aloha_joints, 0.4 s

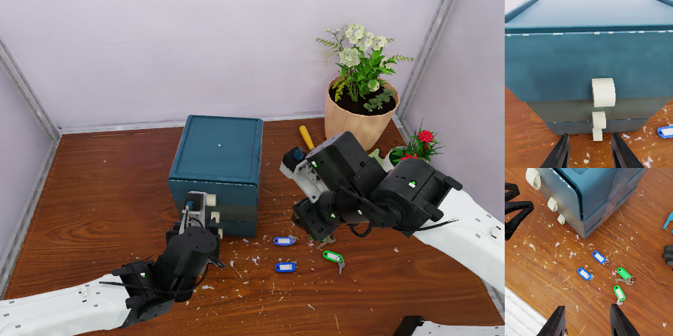R joints 43 66 74 -63 3 5, 221 -121 244, 46 33 -83, 58 -81 0, 37. L joints -59 73 36 6 -42 -22, 276 74 151, 90 -19 -39, -21 -98 0, 40. Camera -115 4 776, 65 -6 -76, -9 -100 0
[-1.023, 1.269, 0.622, 0.102, -0.741, -0.384, 0.44, 0.754, 1.150, 1.287, -1.095, 0.054, 0.089, 0.40]

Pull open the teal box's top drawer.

[-1.076, 1.273, 0.783, -0.140, -0.808, -0.469, 0.57, 0.754, 1.152, 1.298, -1.099, 0.058, 0.097, 0.41]
